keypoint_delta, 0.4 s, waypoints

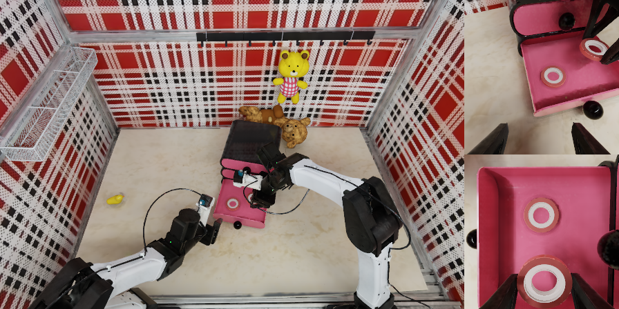R 75 819 479, -41 91 9, 21 0 98, 51. L -74 812 403, 39 54 75, 89 0 -46, 63. Camera 896, 0 77 63, 100 0 0

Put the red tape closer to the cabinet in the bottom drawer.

R496540498505502514499502484 L500500500496500502504500498
